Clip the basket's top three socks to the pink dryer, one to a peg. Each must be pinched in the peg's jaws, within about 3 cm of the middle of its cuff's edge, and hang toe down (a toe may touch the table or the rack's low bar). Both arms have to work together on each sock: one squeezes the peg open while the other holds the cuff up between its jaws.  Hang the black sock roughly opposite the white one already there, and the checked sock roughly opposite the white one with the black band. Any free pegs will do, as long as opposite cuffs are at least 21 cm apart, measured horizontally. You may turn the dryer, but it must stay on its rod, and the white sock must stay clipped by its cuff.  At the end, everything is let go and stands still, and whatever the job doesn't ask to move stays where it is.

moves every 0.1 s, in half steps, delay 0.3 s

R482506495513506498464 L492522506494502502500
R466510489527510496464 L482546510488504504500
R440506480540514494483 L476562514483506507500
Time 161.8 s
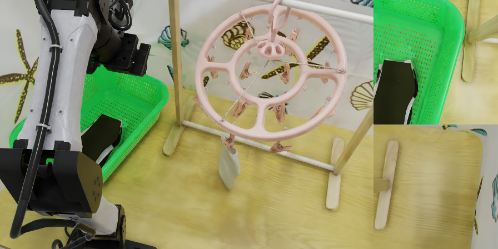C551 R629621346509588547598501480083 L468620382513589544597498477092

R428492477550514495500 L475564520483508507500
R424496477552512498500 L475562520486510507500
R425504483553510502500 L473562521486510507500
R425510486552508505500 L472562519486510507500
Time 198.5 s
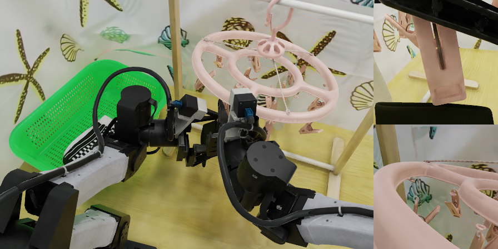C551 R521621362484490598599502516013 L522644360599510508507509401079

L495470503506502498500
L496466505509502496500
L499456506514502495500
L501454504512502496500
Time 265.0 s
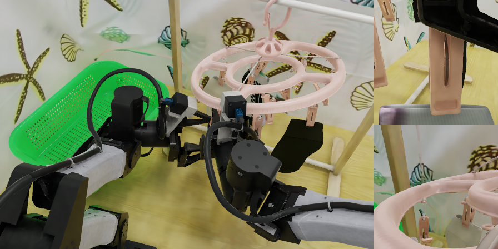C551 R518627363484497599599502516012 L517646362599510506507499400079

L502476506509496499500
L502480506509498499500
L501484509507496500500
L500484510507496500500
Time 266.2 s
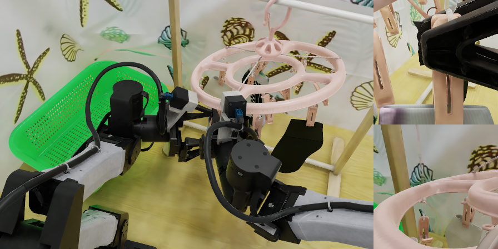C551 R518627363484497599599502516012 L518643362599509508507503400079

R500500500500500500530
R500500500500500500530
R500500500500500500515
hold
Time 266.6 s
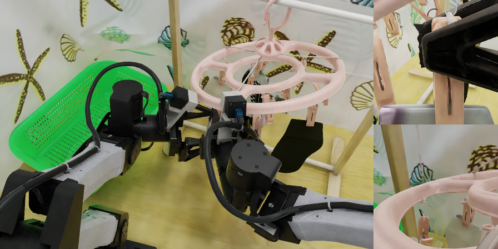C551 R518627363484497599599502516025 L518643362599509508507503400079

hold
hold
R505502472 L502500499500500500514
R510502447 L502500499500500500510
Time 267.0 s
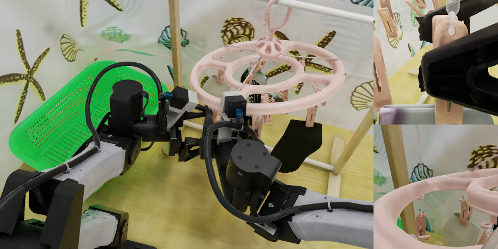C551 R518627363484497599599502516040 L518643362599509508507503400079

R515504427 L477496499498486501508
R524514423498508497500 L454490497496472501500
R519524426495510493500 L441490495494462502500
R518526434496512491500 L442504496490462500500
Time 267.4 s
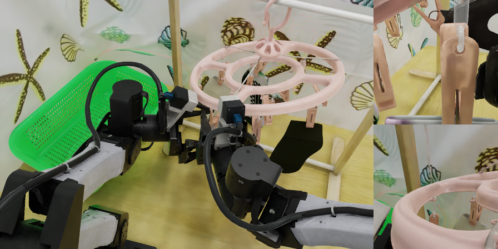C551 R516624356480495598598505520040 L517642362599509509508503400089

R521526456498514489500 L458520500488472501500
R527524479498514489500 L462526502484472501500
R528522495499512491500 L463528503481472501500
R523522499499508491500 L463522503487472499500
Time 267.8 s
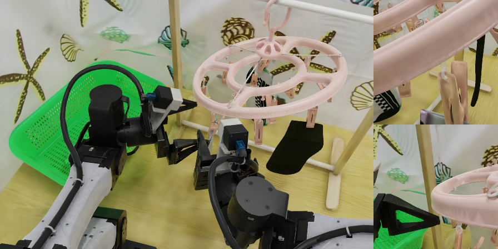C551 R514624344479496598598506521040 L508635360596507527526507404090

R519522499499506491500 L473524504487480499500
R516520499499504491500 L476528504486482500500
R516518499499504491500 L479530505486484500500
R512514499498502494500 L479524505490484500500
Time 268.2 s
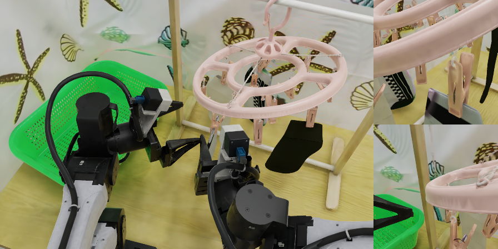C551 R516625344483496599598505517040 L503635360592508539539504408090

R507508500 L479522505490484500500
R503506501 L478522503489484498500
L480520502489484498500
L485520503490488500500
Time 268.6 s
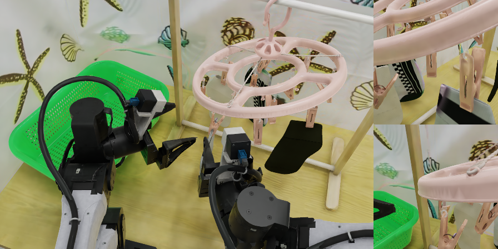C551 R518626344484497599599503516040 L500635360589509545545502411090

L492520506490492500500
L495518506493496500500
L496518505494496499500
L495518503494496499500
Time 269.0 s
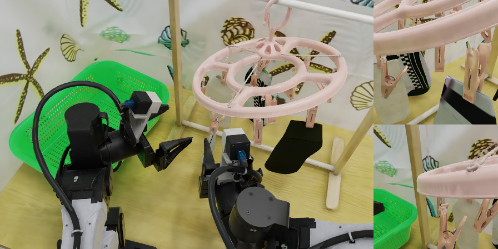C551 R518627344484498599599502516040 L498636359586509550550500414090

L495518503493498500500
L498518504493498500500
L499518503
L499516503
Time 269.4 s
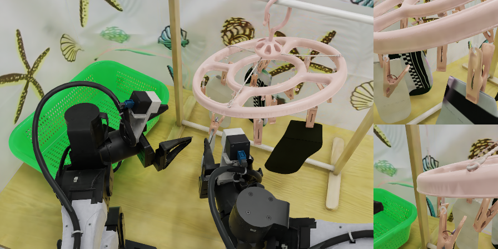C551 R518627344484498599599502516040 L497636360585510551551500414090

L501512502
L500506500
L500504500
hold
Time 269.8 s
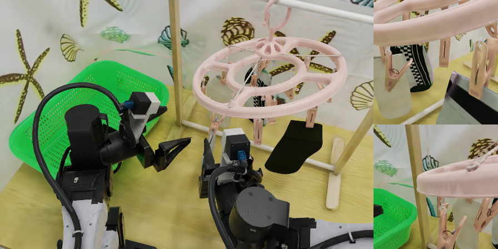C551 R518627344484498599599502516040 L497637360585510551552498414090

hold
hold
hold
hold
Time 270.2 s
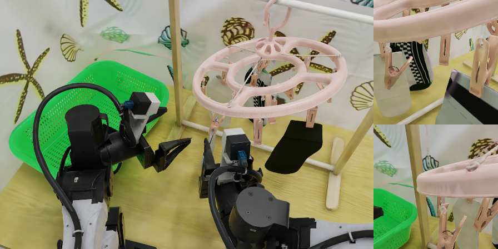C551 R518627344484498599599502516040 L497638360585511551552497415090

hold
hold
hold
hold
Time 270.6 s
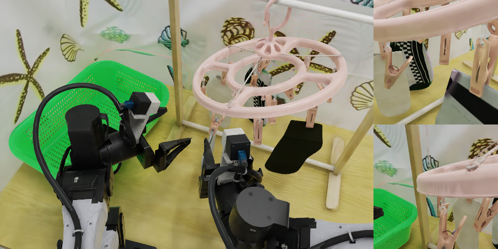C551 R518627344484498599599502516040 L497638360585511551552497415090

hold
hold
hold
hold
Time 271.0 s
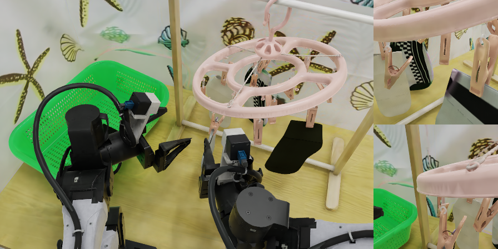C551 R518627344484498599599502516040 L497638360585511551552497414090

hold
hold
hold
hold
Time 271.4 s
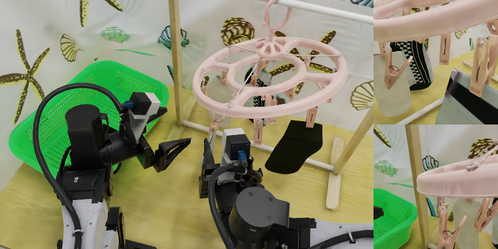C551 R518627344484498599599502516040 L497638360585511551552497414090

done
